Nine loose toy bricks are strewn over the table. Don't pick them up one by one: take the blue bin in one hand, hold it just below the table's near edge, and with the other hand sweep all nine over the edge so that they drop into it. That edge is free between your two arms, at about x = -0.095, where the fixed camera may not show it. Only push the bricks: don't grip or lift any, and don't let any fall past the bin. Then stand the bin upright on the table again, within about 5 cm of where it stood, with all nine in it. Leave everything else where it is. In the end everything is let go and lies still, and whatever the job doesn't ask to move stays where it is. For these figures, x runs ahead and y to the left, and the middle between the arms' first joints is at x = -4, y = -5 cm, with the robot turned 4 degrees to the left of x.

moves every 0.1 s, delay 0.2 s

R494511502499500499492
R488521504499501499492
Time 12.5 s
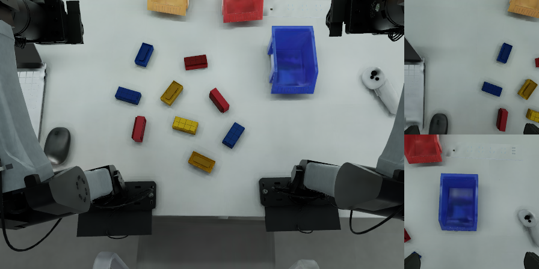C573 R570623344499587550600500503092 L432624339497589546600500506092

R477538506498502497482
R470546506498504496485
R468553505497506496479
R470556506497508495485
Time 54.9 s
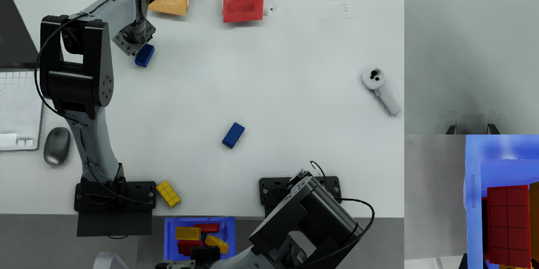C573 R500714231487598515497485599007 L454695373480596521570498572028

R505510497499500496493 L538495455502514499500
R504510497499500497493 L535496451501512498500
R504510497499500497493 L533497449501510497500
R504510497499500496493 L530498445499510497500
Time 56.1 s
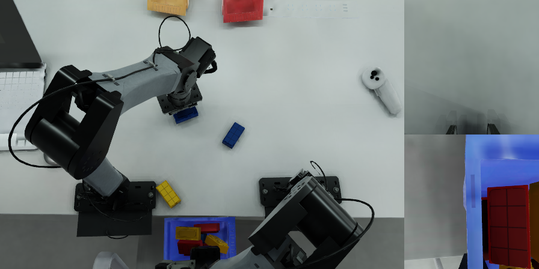C573 R500714231487598515497485599007 L486696327495599509593501537028

R504510497499500497493 L516500436483505493500
R505510497499500496493 L515500437483504493500
R505508497499500497493 L514499437484504493500
R504507497499500497493 L513500439488503493500
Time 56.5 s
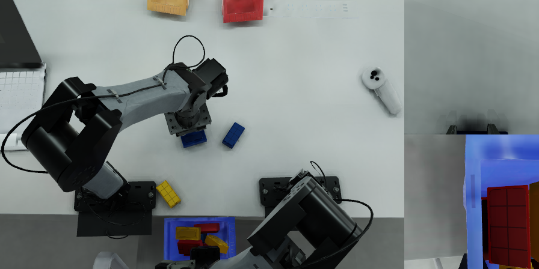C573 R500714231488598515497484599007 L492696312499600495596502529028

R504507497499500497493 L513500440491502494500
R504507497499500497493 L510500440494500496500
R504507497499500497493 L507500441496499497500
R504507497499500497493 L504500440497498498500
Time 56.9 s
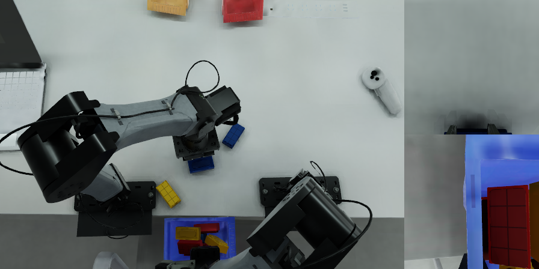C573 R500714231488598515497484599007 L498696292503599485598500520028

R504507497499500497493 L504500441497497499500
R504507497499500497493 L504500442496496500500
R504507497499500497493 L503500443495495500500
R504507497499500497493 L502500445493495500500
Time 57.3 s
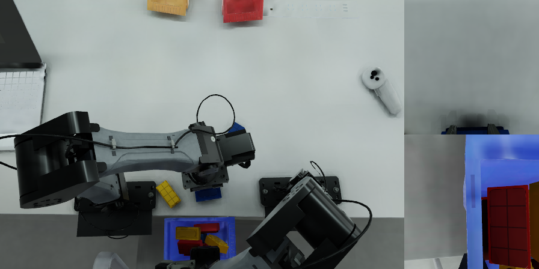C573 R500714231488598515497484599007 L503696274504599485599498516028

R504507497499500497493 L501500447492495501500
R504507497499500497493 L499497452490495501500
R504507497498500497493 L499494456489496501500
R504507497498500497493 L497484476493499501500
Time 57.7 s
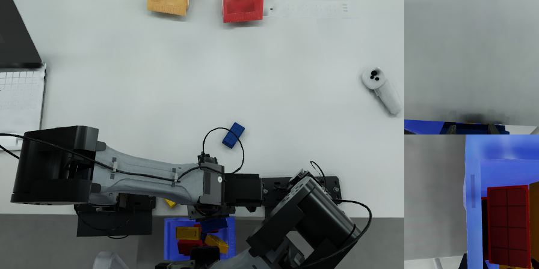C573 R500714231488598515497484599007 L506696257505598481599498516028

R505507497499500497493 L495477494497501502500
R504507497499500497493 L484469507502507500500
R504507497499500497493 L475463513506513496500
R504507497498500497493 L464468517510520493500
